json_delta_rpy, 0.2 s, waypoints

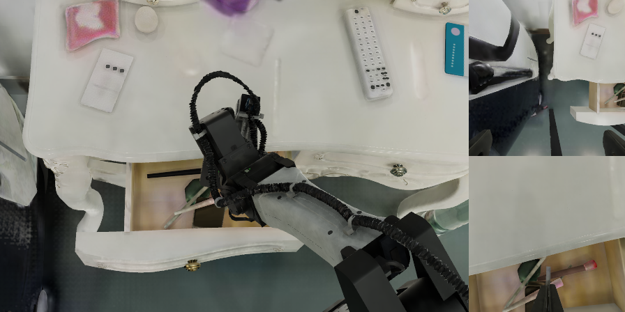R 297 -98 36, 48 -3 -88, -16 -99 -5, 2. L 270 272 312, 46 1 -89, 0 -100 -1, 94. Camera -4 4 895, 34 -12 -93, -3 -99 11

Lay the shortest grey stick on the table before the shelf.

{"right": {"position": {"x": 38.6, "y": -40.6, "z": 23.4}, "rotation": {"roll": -2.4, "pitch": -0.5, "yaw": 4.0}, "grip": 0.00}, "left": {"position": {"x": 0.0, "y": 0.0, "z": 0.1}}}
